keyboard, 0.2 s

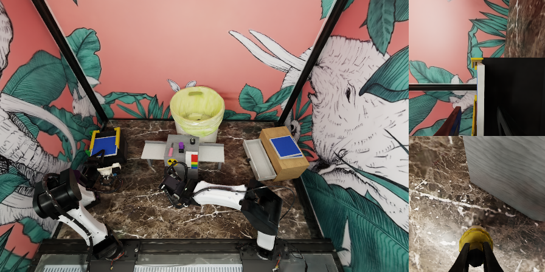R -97 824 344, -25 86 45, 87 -1 50, 17. L -463 763 500, 15 0 99, 0 100 0, 43. Camera 904, 2 77 63, 100 -3 0

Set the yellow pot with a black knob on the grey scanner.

R> d1 f1 x17 L> x1
